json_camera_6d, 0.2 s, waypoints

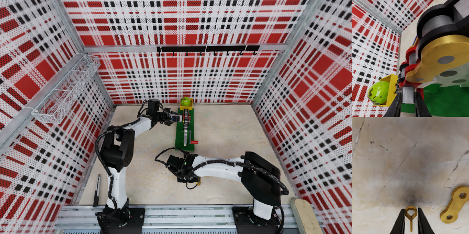R 59 328 740, 2 53 85, 100 -1 -2, 16. L 23 -5 841, 89 -3 45, -3 99 11, 18. Camera 806, -1 -64 -77
{"right": {"position": [0.059, 0.328, 0.740], "rotation": [-0.001, -0.846, 0.534, 1.000, -0.012, -0.018], "gripper": 0.016}, "left": {"position": [0.023, -0.005, 0.841], "rotation": [0.454, 0.112, -0.884, -0.026, 0.993, 0.112], "gripper": 0.018}}

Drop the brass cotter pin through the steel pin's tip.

{"right": {"position": [0.070, 0.272, 0.717], "rotation": [-0.024, -0.886, 0.464, 0.982, 0.066, 0.177], "gripper": 0.000}, "left": {"position": [0.023, -0.005, 0.841], "rotation": [0.454, 0.113, -0.884, -0.026, 0.993, 0.114], "gripper": 0.003}}
